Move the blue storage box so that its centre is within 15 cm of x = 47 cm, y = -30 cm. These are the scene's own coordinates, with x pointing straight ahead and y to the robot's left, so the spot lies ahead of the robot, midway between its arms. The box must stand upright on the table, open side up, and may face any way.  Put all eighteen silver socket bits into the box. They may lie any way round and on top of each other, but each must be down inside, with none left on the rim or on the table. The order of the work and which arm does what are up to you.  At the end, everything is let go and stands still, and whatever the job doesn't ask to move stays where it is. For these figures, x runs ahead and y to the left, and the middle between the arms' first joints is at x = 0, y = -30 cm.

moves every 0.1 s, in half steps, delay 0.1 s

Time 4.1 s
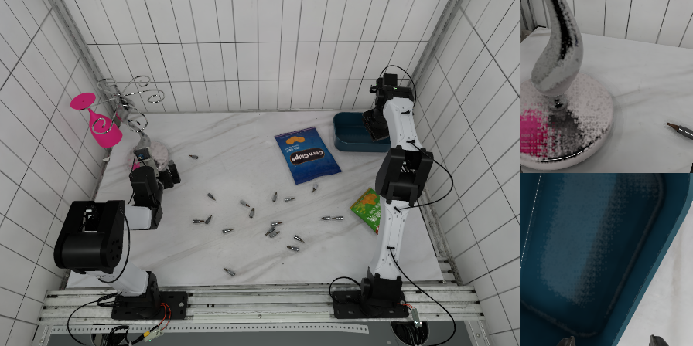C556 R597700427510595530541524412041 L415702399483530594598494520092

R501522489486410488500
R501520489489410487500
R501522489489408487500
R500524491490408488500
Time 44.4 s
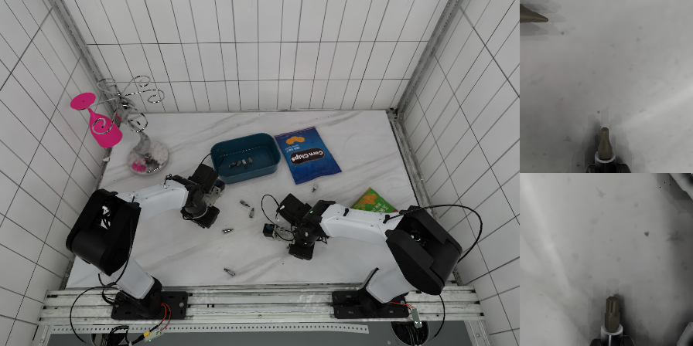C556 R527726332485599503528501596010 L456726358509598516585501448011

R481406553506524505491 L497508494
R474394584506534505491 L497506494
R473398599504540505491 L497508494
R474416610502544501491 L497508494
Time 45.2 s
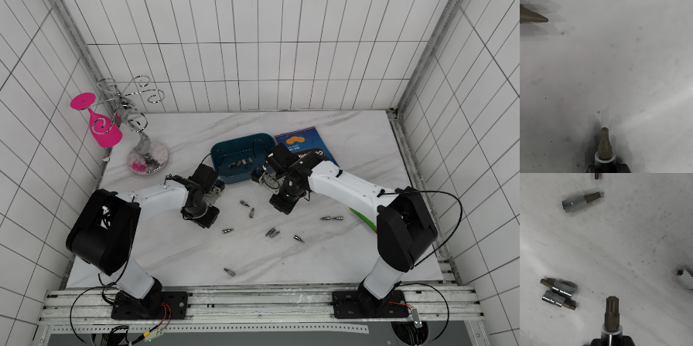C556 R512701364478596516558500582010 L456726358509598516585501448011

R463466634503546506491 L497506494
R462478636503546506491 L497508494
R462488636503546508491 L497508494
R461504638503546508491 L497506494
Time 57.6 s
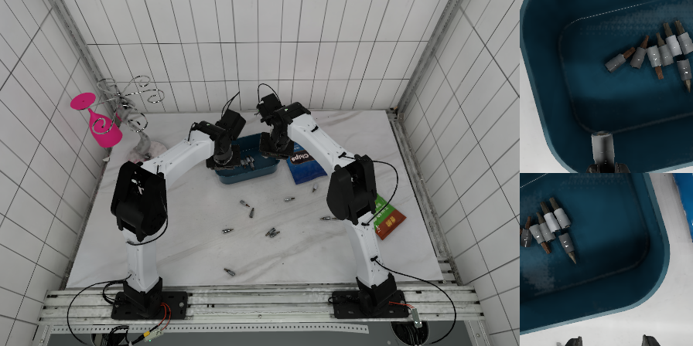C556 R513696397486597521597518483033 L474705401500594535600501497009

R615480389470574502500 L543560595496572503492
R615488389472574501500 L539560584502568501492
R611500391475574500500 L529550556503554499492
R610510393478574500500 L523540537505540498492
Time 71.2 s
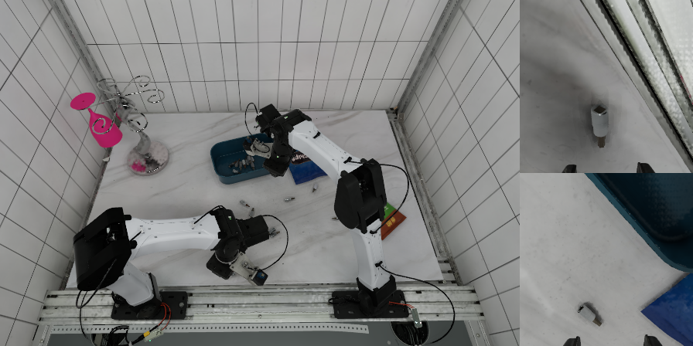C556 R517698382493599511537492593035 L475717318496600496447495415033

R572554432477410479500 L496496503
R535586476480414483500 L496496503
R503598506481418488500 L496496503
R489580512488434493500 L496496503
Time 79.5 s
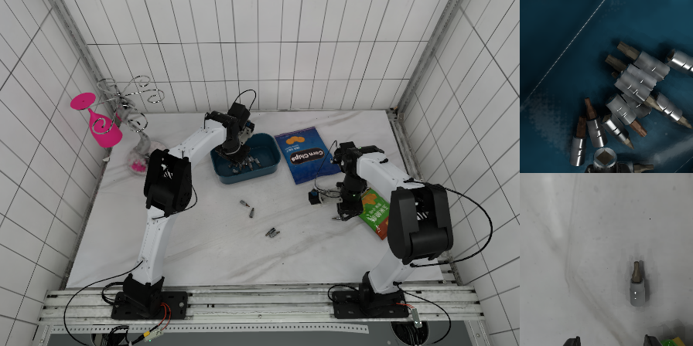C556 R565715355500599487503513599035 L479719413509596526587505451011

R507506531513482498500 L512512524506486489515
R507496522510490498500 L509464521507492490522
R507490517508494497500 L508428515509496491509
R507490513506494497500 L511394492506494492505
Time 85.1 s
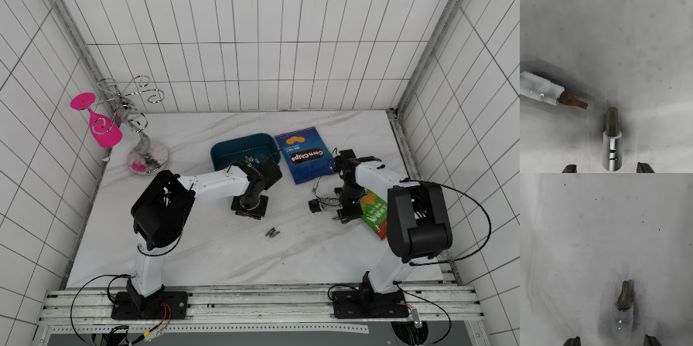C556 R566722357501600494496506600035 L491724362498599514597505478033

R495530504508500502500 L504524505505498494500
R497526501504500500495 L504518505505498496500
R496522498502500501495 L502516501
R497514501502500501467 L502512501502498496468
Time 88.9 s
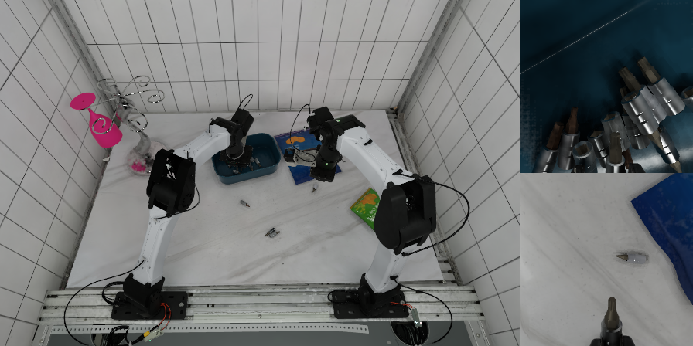C556 R540693381494599513535490593010 L482722412508596527598497480026

R386498580500554518491 L488398489516508491500
R385510582500554518491 L465374472520506492500
R388526584501554519491 L435356457523506494500
R387538585501554519491 L417352456528506494500
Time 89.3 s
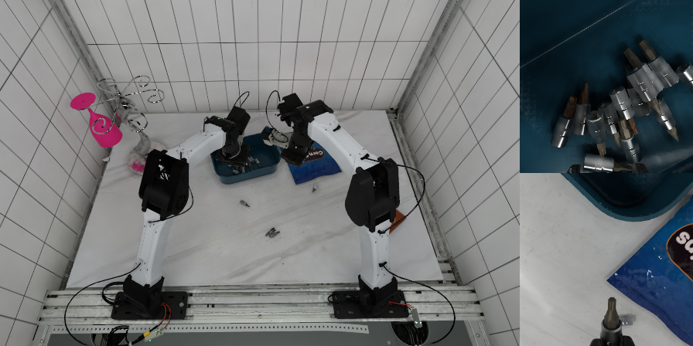C556 R521695396490598517556492582010 L476712407509595529598497478028

R396558581501554519491 L403370453530508495500
R400568583503552520491 L395388451530510498500
R422586567501550519491 L398422453530510500500
R438594558504548518491 L406444460530512500500
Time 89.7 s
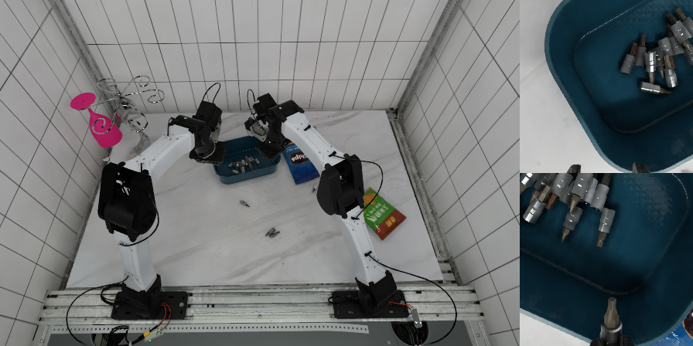C556 R504707408487597520574496567010 L458697397509592538598499479028

R464582542503538515491 L445482485523512499500
R476564537507530513491 L480508508517514498500
R481534531508518511515 L509506521514514496500
R484516526507510508515 L516496517512512495500
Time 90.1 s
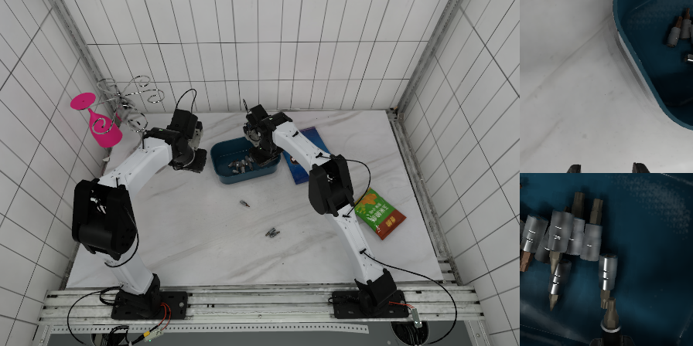C556 R501719411486597521584500555011 L448698394507590542597503477028

R484462517510500507524 L515490515510508494500
R486422509512494507512 L513490509510508494500
R490386485512478504506 L514492507507506495500
R494362461511462501500 L512492507507506495500
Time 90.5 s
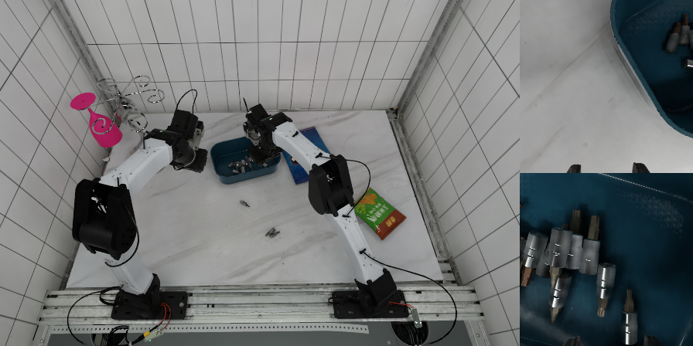C556 R500715412484596524583500555035 L449698395508590544597503476028

R499366416510446494500 L512490507507506495500
R499370382513434489500 L512490507507506495500
R499404364512426481500 L513490505505506494500
R496438374512420477500 L513490505505506494500
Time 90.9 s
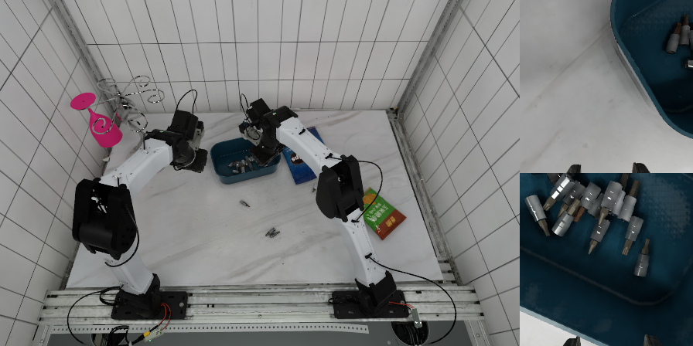C556 R502700395484597520565495576035 L449698395508590544597503476028

R500478394510420472500 L513490505505506494500
R509506405508422468500 L513490505505506494500
R514514413506422467500 L513490505505506494500
R513508414504422471500 L512492504505506496500
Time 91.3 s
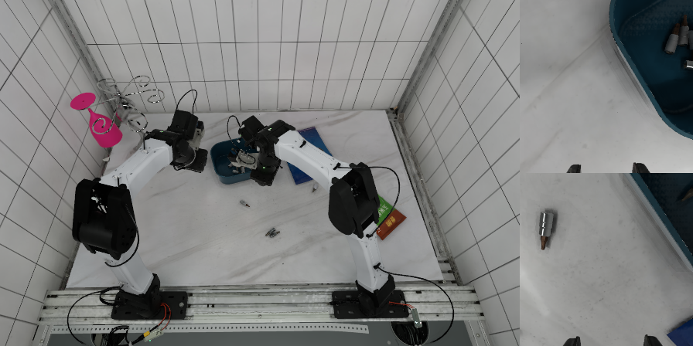C556 R504703376495599513529489595035 L449698395509589544597503475028

R510504417501420476500 L508492502505504496500
R510508417498420478500 L504494500
R513516414491420482500 L504494500
R515522411487420486500 L502492501
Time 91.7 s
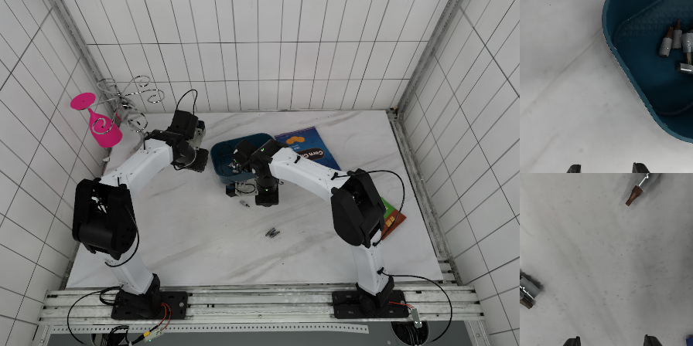C556 R506708361504600507490493599035 L450698396511589545597502474028

R517524412483424493500 L502490501
R516522414482430500500 L502492501
R510518433483448507500 L502492501
R505514453485466508500 L502492501
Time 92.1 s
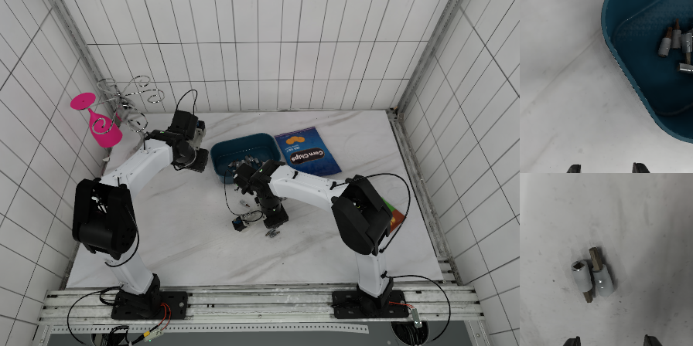C556 R512715347511599499457506590035 L450698396511589545597502474028

R494502477490480511500 L502492501
R490494488495488509500 L502492501
R489486494498494508500 L501492498
R491484495499496506500 L501492498
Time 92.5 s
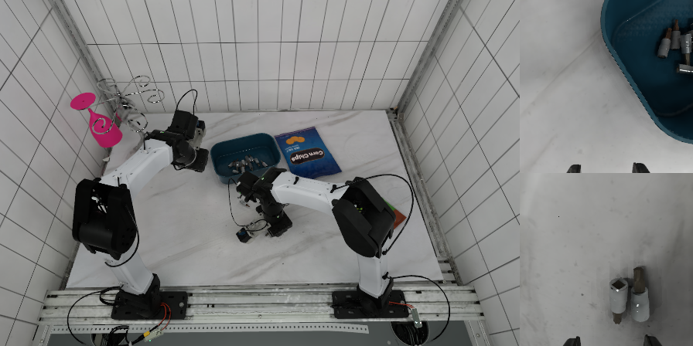C556 R512718345509599496451508587035 L450698396511589545596501474028

R494484495499496506500 L501492498
R494484495499496506500 L500492500
R496484495499496506500 L500492500
R496482495499498506500 L500492500
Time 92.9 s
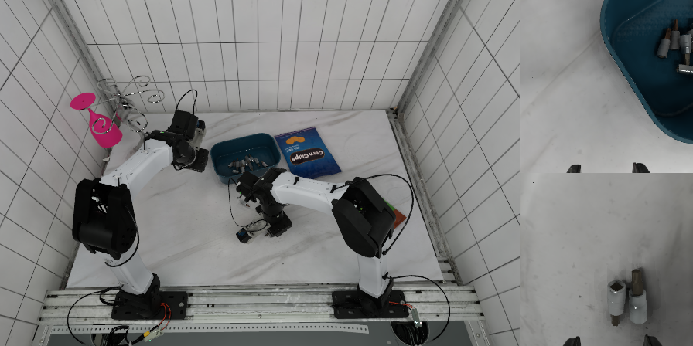C556 R512718345509600496451508587035 L450698396511589545596501474028

R494482495499498506500 L500492500
R494482495497498505500 L500492500
R495482493497498505500 L500492500
R497482494 L500492500
R495482493 L500492500
R494498499501492507500 L500492500
R494514503502486510500 L500492500
R494524508502484510500 L500492500
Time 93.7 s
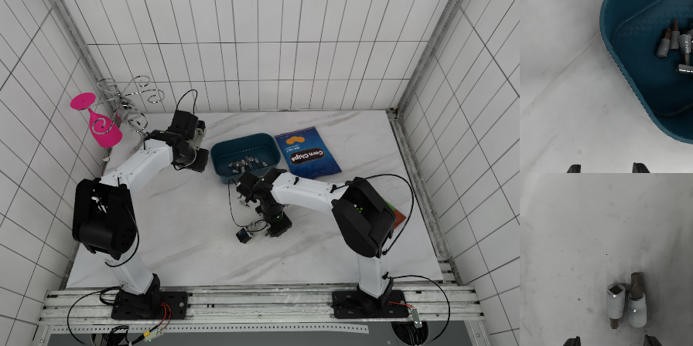C556 R512720345508600496449508586035 L450698396511589545596501474028

R487526511503482511500 L500492500
R486522513504488514500 L500494500
R489522508503492511500
R493516505503496508500
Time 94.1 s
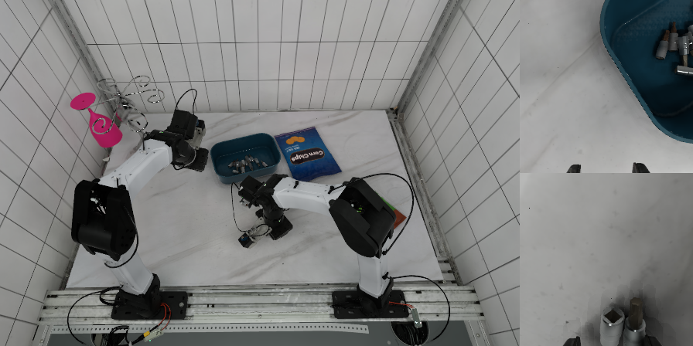C556 R512725346505600498443504582035 L450697396511588546596501474028

R490510506503496508500
R490506506501498507496
R492506503501498507495
R491504504499498506467
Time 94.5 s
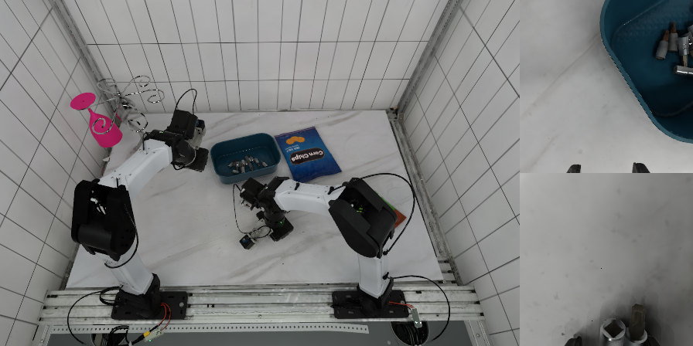C556 R512726346504600500443502582031 L450697396511588546596501474028

R492504503500498504469
R495502497496498503480
R496502498496498503480
R496502498496498503480
R496502498
R496502498
R495502497
R496502498
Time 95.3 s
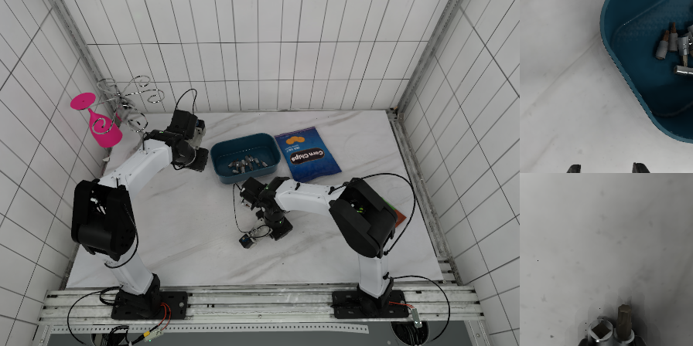C556 R511726347502600501442500582021 L450697396511588546596501474028

R496502498
R496502498
R496502498
R496502498
R496502498
R496502498
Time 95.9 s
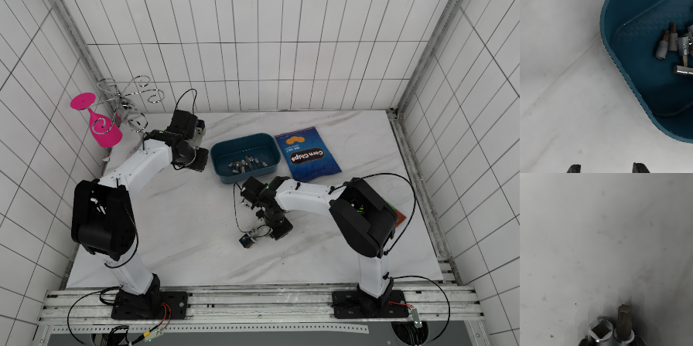C556 R511726347501600500442501582021 L450697396511588546596501474028

R496502498
R493480505501504503490
R491458513503508506490
R486436535509528509490
R488416557513546509490
R489406580516564513490
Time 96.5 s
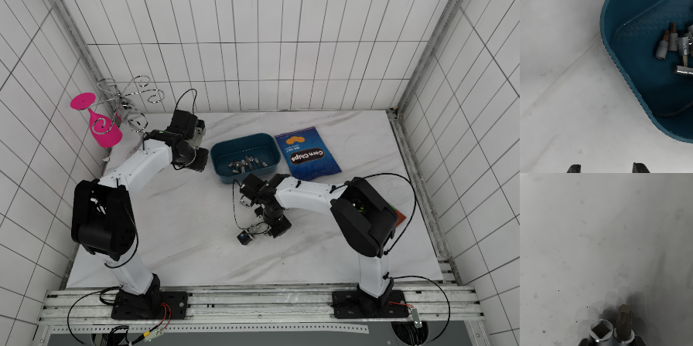C556 R508722350497600502449497586021 L450697396511588546596501474028

R492406593514576512490
R493412603513582514490
R492422606513584514490
R492440609509586516490
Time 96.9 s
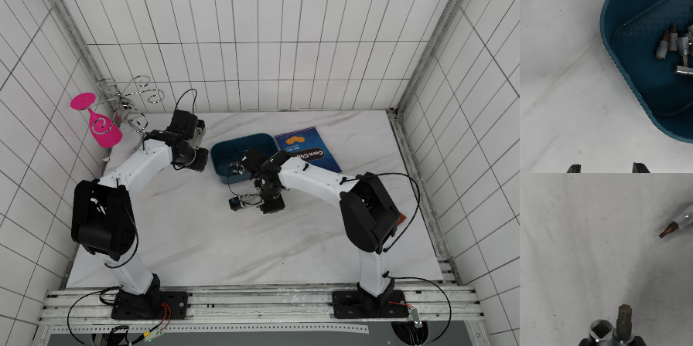C556 R503708366487598512483486598021 L450697396511588546596501474028

R493448612507586517490
R489452619508586520490
R485454623508586524490
R482462624507586529490
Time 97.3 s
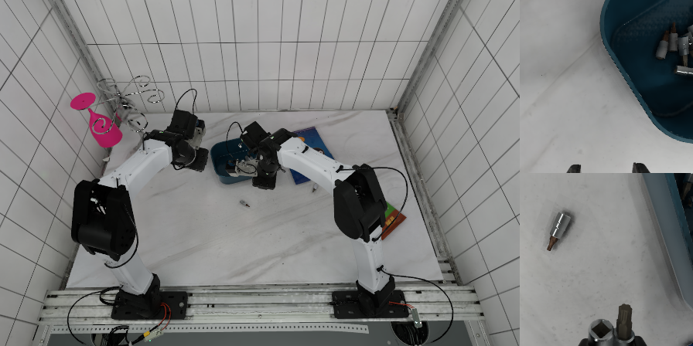C556 R499702384482596520523484596021 L450697396511588546596501474028

R481470626507586531490
R479484627505584534490
R475496629505584539490
R472518621504582540490
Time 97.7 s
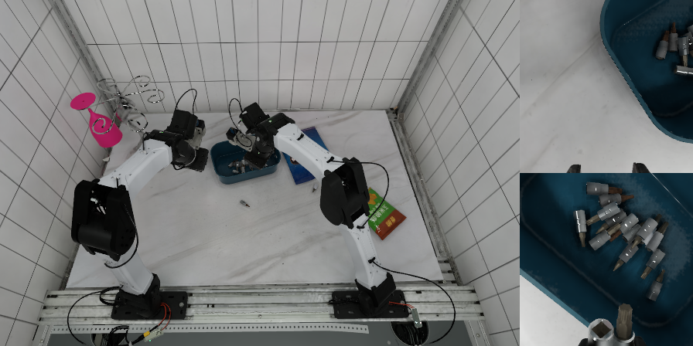C556 R495702404477593530560489579021 L450697396511588546596501474028

R470532617504582545490
R468550599504576545490
R469560585505574546490
R473550565506558539490
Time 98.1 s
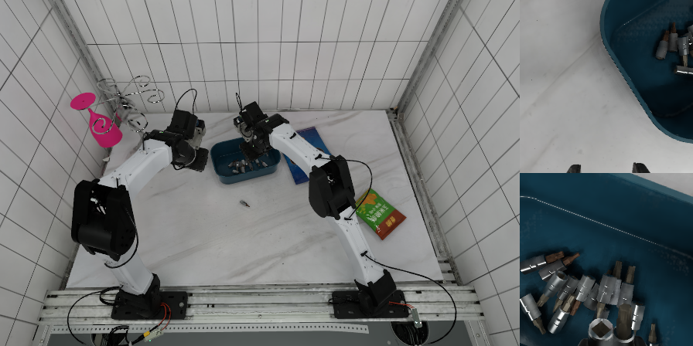C556 R490714416473589536584504553021 L450697396511588546596501474028

R475542552508546531490
R482514543511532522514 L511498492501504503507
R489492537512522515513 L524498485500508504507
R498442526510520512512 L533500484497524514500
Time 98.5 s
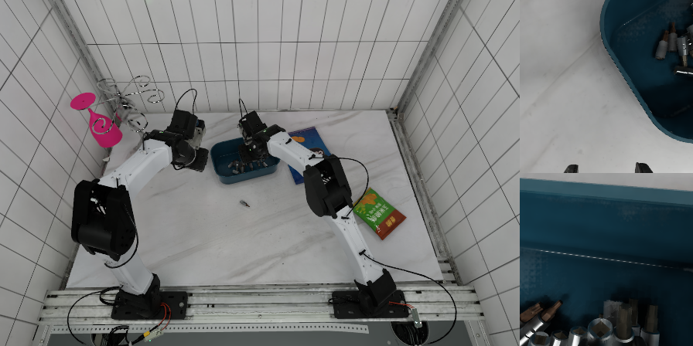C556 R488721420469586540591514539033 L451697396512588546596501473035

R506400519508520511500 L542502481495540522500
R535366498494534511500 L543504478492556532500
R562342481483544511500 L544510476491566538500
R607362448468558506500 L544522469486572544500
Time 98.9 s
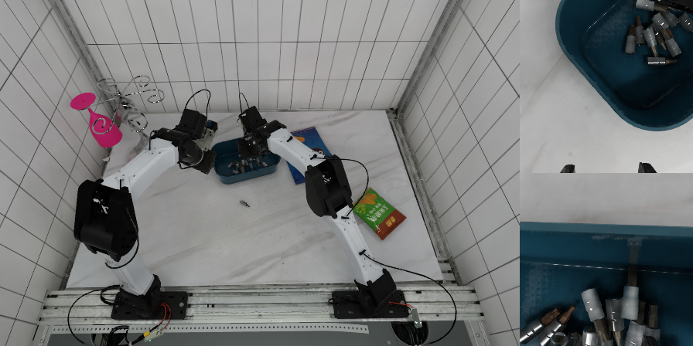C556 R489713420470587539594520530033 L459695394514589543587510451035

R641382421457566500500 L540530462483576545500
R659408403454570496500 L538530461483580545500
R663434396453572495500 L537528461484580543500
R662464398455574492500 L537530461483582541500
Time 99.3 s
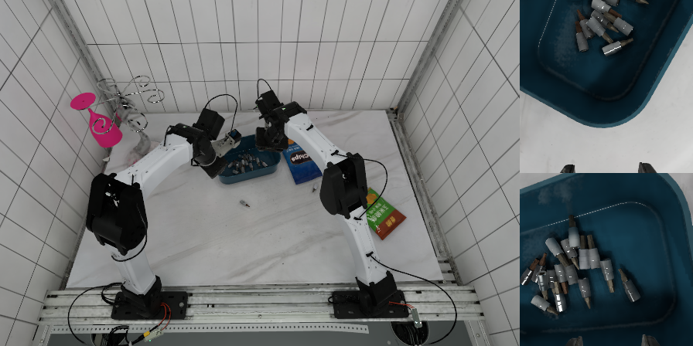C556 R509700409479595525597523495033 L467697390513593534559520422035

R658482402458574489500 L537532461481584540500
R651502410464574488500 L535534460480584537500
R647514415467572485500 L535536460480586537500
R625538430474568482500 L534538457480586534500
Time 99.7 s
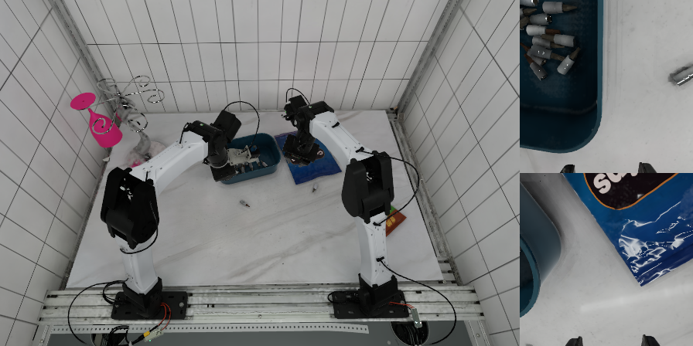C556 R533704395490599506590512457033 L474699386510597524519522404035

R609558444475564478500 L533540459479586532500
R569556468485548481500 L530544459478588529500
R540544492496534482500 L529548459477588526500
R520520508505520487500 L526554459474588524500
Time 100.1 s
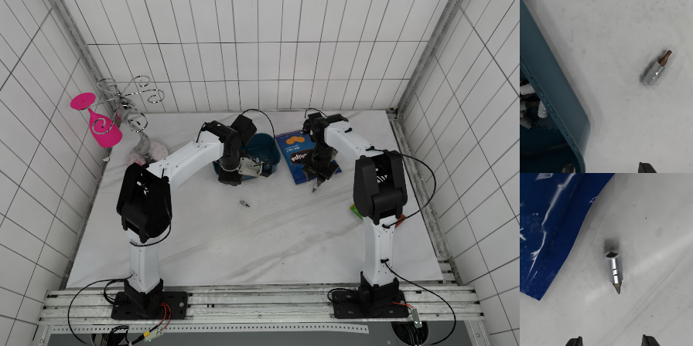C556 R544715387495600493576499435033 L481703383507599515476516404035

R515510510507512488500 L526558459473590522500
R517502507504508488500 L520560463473586517500
R516500504502506488500 L511560463472580515500
R517498502502504488500 L503554465476562512500
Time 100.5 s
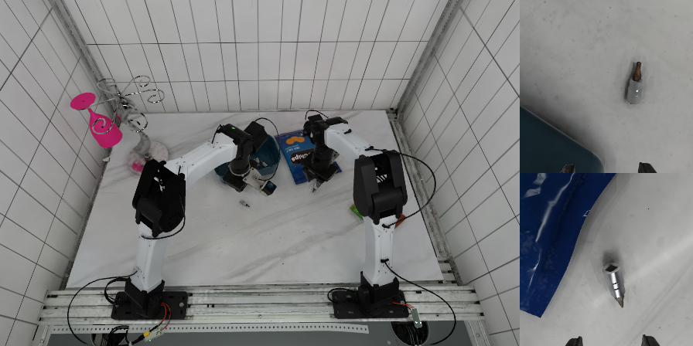C556 R544716388495600494574500433033 L485710381503600505439506421035

R517498502502504488500 L499550468479548509500
R517498502502504488500 L497538471483530507500
R517498502502504488500 L497532471484518505500
R517498502502504488500 L497530471485510508500
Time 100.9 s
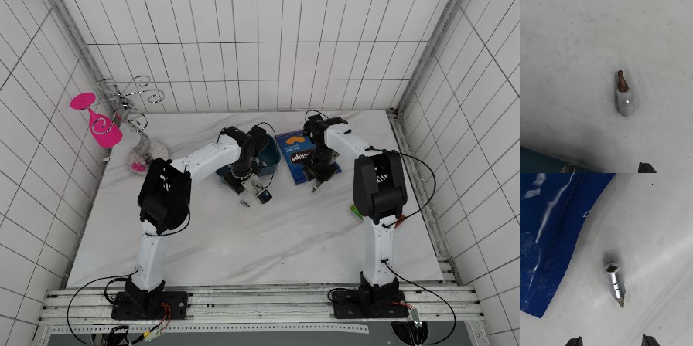C556 R544716388495600495574500432033 L486713381502600502425503433035

R518498500502502488500 L496530473485506508500
R518498500502502488500 L494530472485504508500
R515498501501502489500 L496528473485502508500
R513498500501502489500 L496528473485502508500
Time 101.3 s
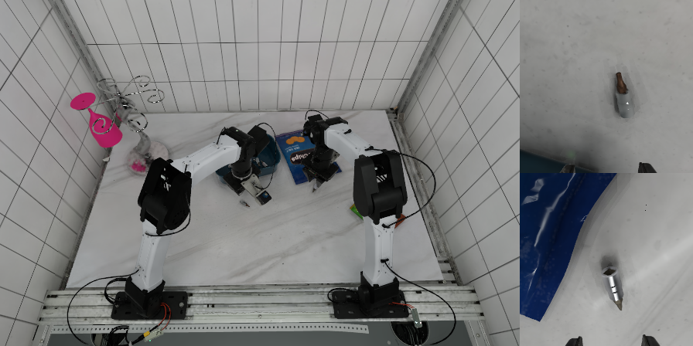C556 R544716388496600495573499432033 L486713381502600502424503435035

R512498499500502491500 L496528473486502506500
R512498499500502491500 L496526473486502506500
R512498499500502491500 L496526473486502506500
R512498499500502491500 L493526474486502506500
R512498499500502491500 L493526474485502508500
R512498499500502491500 L493526474486502509500
R512498499500502491500 L493526474487502507500
